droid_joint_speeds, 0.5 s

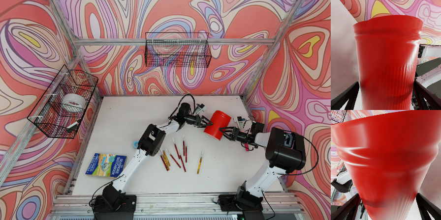R joints -24 106 46 -1 -77 2, 359 -279 102, 48 86 -19, 31 -37 -88, 92. L joints -38 162 128 26 71 -55, 405 -210 103, -32 -94 -5, -44 11 89, 89. Camera -115 65 881, 63 -1 -77, -1 -100 0

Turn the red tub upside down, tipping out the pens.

[-0.19, -0.09, -0.12, -0.45, -0.01, 0.16, 0.04, -0.11, -0.04, -0.09, -0.07, -0.08, -0.54, 0.04]
